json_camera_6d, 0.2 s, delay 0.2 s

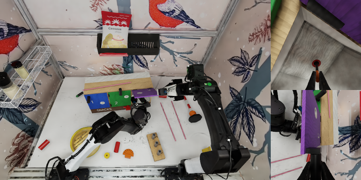R 154 3 731, -58 5 81, -10 -99 -1, 17. L 36 30 931, -6 -88 48, 87 -28 -40, 5. Camera 883, 2 -63 -77
{"right": {"position": [0.154, 0.003, 0.731], "rotation": [-0.805, 0.087, -0.587, -0.101, -0.995, -0.009], "gripper": 0.017}, "left": {"position": [0.036, 0.030, 0.931], "rotation": [-0.481, -0.393, -0.784, 0.875, -0.275, -0.399], "gripper": 0.005}}

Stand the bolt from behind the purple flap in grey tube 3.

{"right": {"position": [0.154, 0.003, 0.731], "rotation": [-0.805, 0.085, -0.587, -0.099, -0.995, -0.008], "gripper": 0.000}, "left": {"position": [0.034, 0.038, 0.918], "rotation": [-0.484, -0.391, -0.783, 0.873, -0.278, -0.401], "gripper": 0.000}}
